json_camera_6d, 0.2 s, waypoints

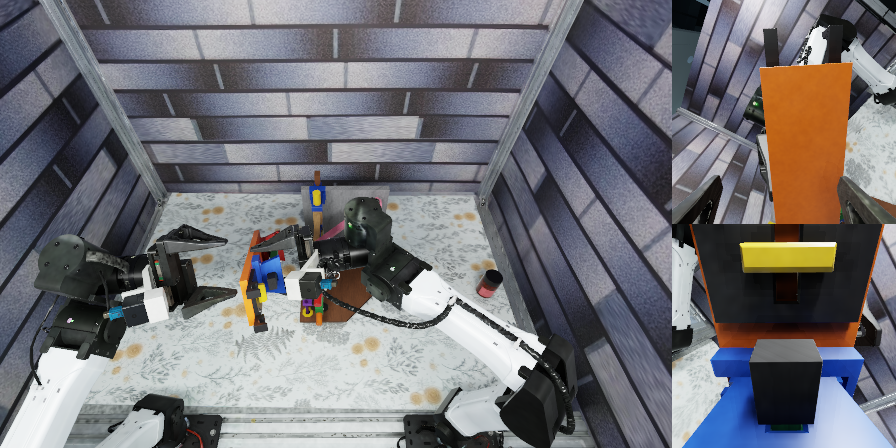R -122 72 555, -98 17 -11, -13 -95 -28, 66. L -169 67 504, 100 -6 -2, 7 94 34, 83. Camera 875, 0 -64 -77
{"right": {"position": [-0.122, 0.072, 0.555], "rotation": [0.154, 0.260, -0.953, -0.128, -0.951, -0.280], "gripper": 0.066}, "left": {"position": [-0.169, 0.067, 0.504], "rotation": [0.005, 0.340, -0.940, 0.065, 0.938, 0.340], "gripper": 0.083}}

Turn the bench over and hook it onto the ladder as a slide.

{"right": {"position": [-0.114, 0.060, 0.529], "rotation": [0.200, 0.328, -0.923, -0.072, -0.935, -0.348], "gripper": 0.025}, "left": {"position": [-0.161, 0.066, 0.495], "rotation": [-0.024, 0.387, -0.922, 0.059, 0.921, 0.385], "gripper": 0.084}}
